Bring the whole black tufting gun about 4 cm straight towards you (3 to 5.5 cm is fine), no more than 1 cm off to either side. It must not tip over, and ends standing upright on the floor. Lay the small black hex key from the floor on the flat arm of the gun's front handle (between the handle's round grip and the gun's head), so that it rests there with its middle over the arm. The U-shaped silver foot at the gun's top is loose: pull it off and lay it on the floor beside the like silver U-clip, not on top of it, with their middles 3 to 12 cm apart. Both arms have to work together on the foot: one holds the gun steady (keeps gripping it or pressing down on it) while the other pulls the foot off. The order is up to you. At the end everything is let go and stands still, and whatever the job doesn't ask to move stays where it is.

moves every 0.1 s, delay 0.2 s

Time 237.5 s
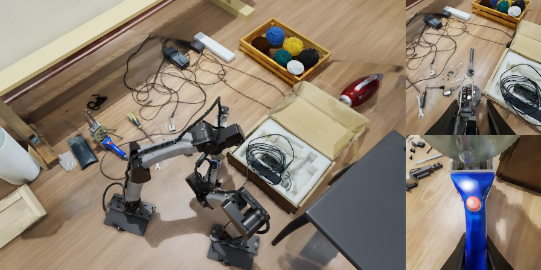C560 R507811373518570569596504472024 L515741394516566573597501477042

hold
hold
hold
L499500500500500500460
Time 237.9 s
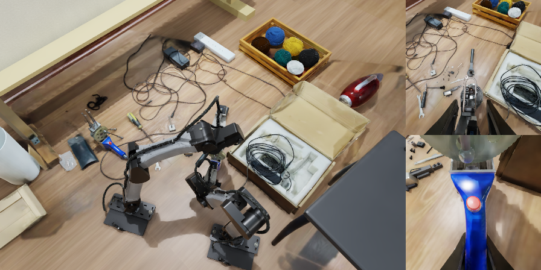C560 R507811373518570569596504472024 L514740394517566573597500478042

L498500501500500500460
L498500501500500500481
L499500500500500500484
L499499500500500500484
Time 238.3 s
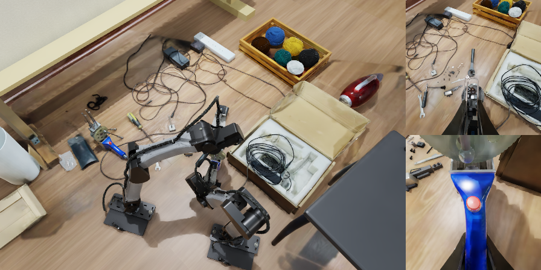C560 R507811373518570569596504472024 L514740394516566573597501478017

L499498500500500500484
L499495500
L499492500
L499488500
L501484500
L502481500
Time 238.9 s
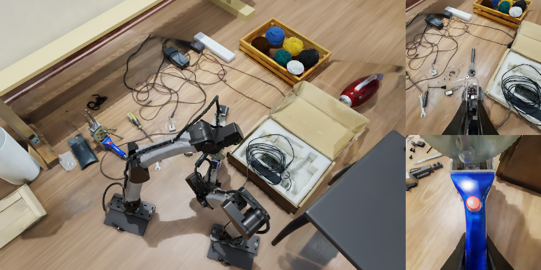C560 R507811373518570569596503472024 L513740394516566573598501478017

L503486501
L504495501499500504490
L504500501499500506490
L503505500499500506490
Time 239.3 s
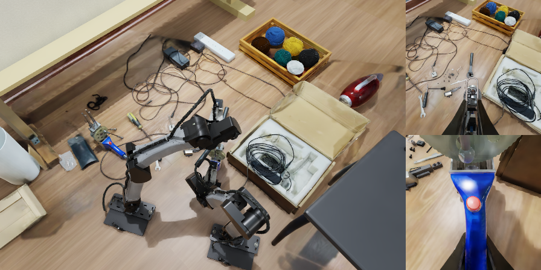C560 R507811373518570569596503472024 L513731394520565574597496478017

L502508500499500505490
L503510500499500505490
L505509501500500503490
L506508501
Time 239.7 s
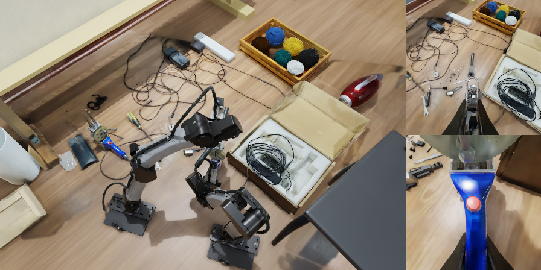C560 R507811373518570569596503472024 L512729394518565573598498478017

L506508501
L506508501
L506507501
L504504501
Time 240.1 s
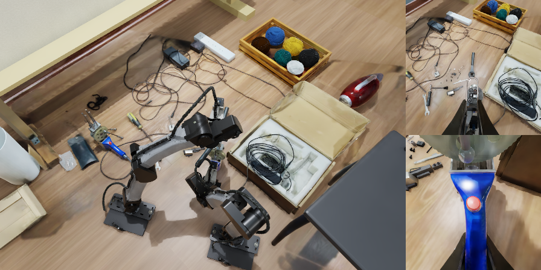C560 R507811373518570569596503472024 L513730394517566573598499478017

L502500501
L500498501
hold
hold
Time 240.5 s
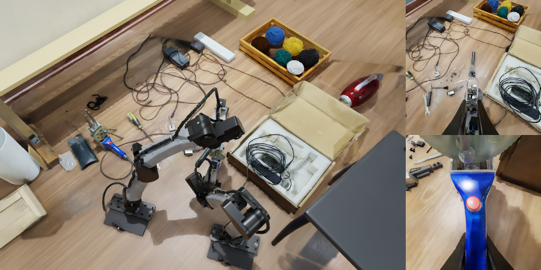C560 R507811373518571569596503472024 L513732394516566573598501478017

hold
L500498499
L499498499
L499498499
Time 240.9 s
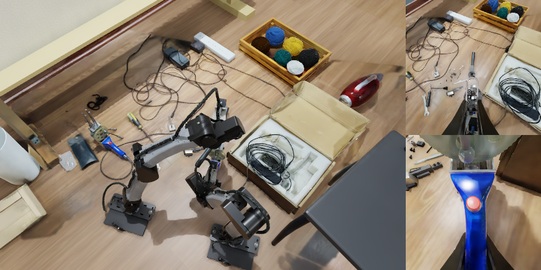C560 R507811373518571569596503472024 L514732394516566573598501478017

L499498500
L499498500
L499498500
L499498500
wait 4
R499499500500500500531 L490498511497502501490
R500499500500500500531 L480498522494503502490
R500498501501501500526 L472499531491504502490
R501493505504502500500 L470499532490505501490
R501492507505502500500 L477501526490507501490
R500490503505502500500 L484510523489509501490
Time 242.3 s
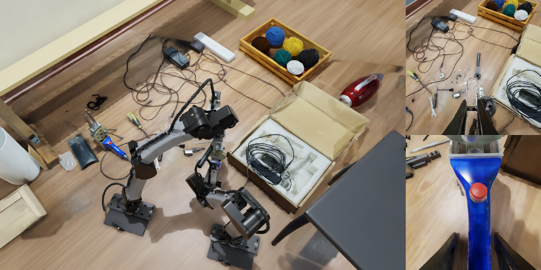C560 R507813371516574565597502474054 L506731403513569571598503479017

R499487498505502500500 L489519524488510501490
R498485495504502500500 L490524525488509501490
R499483489504502499500 L494528524488509499490
R500483485503503499500 L499530522489509498490
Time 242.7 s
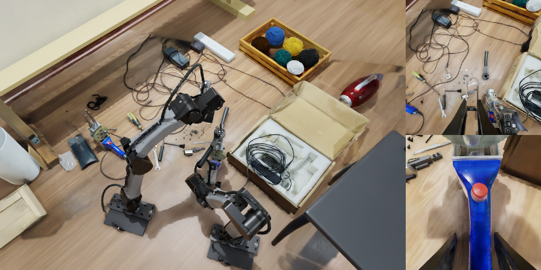C560 R506811370515573566597503474054 L497734414511576564597505477017

R500482482502503499500 L503533521489510498490
R502482482502504498500 L506534521490509497490
R503482481502505498500 L509537521490509497490
R504483480501505497500 L510544521490508499490
